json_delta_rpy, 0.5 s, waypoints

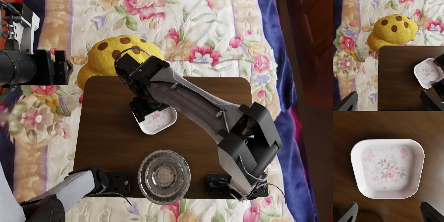R 243 48 553, 1 1 -100, 50 -87 0, 92. L 271 280 773, 48 0 -88, 1 -100 0, 92. Camera 52 1 1187, 27 1 -96, 2 -100 -1

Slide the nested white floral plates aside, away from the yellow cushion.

{"right": {"position": {"x": -3.6, "y": -1.3, "z": -20.9}, "rotation": {"roll": -0.9, "pitch": 0.8, "yaw": 0.0}}}
